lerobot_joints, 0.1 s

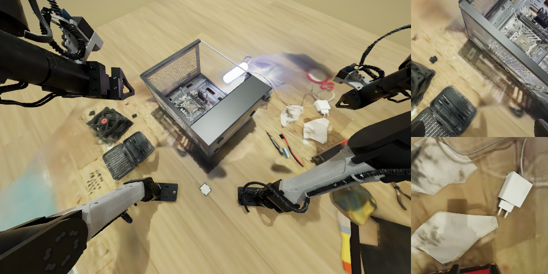R joints -40 122 118 -69 -3 -69, 372 -533 163, 26 -14 -95, 46 -85 25, 26. L joints 12 77 98 -84 7 12, 273 266 316, 47 -2 -88, -3 -100 1, 94. Camera 57 2 561, 35 3 -94, 5 -100 -2
{"right_j1.pos": -40.4, "right_j2.pos": 122.1, "right_j3.pos": 118.3, "right_j4.pos": -69.2, "right_j5.pos": -3.1, "right_j6.pos": -69.3, "right_grip.pos": 28, "left_j1.pos": 12.3, "left_j2.pos": 76.5, "left_j3.pos": 98.3, "left_j4.pos": -84.5, "left_j5.pos": 7.1, "left_j6.pos": 11.9, "left_grip.pos": 100}

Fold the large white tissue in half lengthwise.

{"right_j1.pos": -42.5, "right_j2.pos": 130.5, "right_j3.pos": 125.5, "right_j4.pos": -68.4, "right_j5.pos": -1.2, "right_j6.pos": -76.2, "right_grip.pos": 28, "left_j1.pos": 12.3, "left_j2.pos": 76.5, "left_j3.pos": 98.3, "left_j4.pos": -84.5, "left_j5.pos": 7.1, "left_j6.pos": 11.9, "left_grip.pos": 100}
